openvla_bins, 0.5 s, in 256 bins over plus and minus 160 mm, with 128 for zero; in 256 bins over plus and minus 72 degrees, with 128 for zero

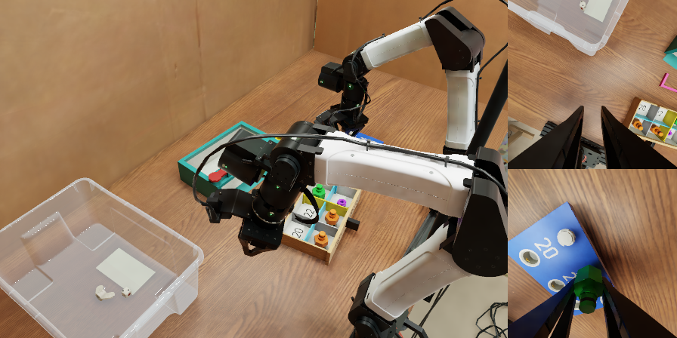R 269 -93 1207, 1 75 66, -43 -60 68, 32. L -4 137 731, -28 68 68, 17 -66 73, 25. Camera 779, 0 -75 -66

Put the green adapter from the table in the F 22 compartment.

128 131 131 128 103 106 0 128 128 128 128 128 128 67
